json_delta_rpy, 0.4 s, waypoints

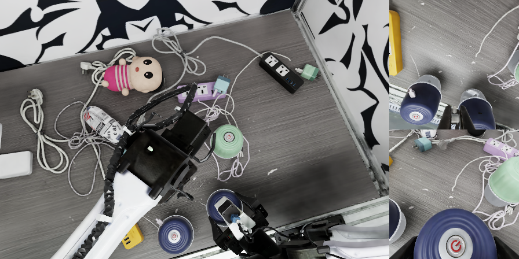R 135 -85 116, 74 30 -60, 45 -89 10, 82. L 227 23 182, 0 0 -100, 48 -88 0, 10. Camera 147 -4 772, 30 -9 -95, -26 -96 1

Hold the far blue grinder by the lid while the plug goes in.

{"right": {"position": {"x": -1.8, "y": 23.1, "z": 2.2}, "rotation": {"roll": 6.3, "pitch": -1.9, "yaw": 2.3}, "grip": 0.46}, "left": {"position": {"x": -0.4, "y": -0.9, "z": -2.1}, "rotation": {"roll": 0.2, "pitch": 0.1, "yaw": -0.1}, "grip": 0.00}}
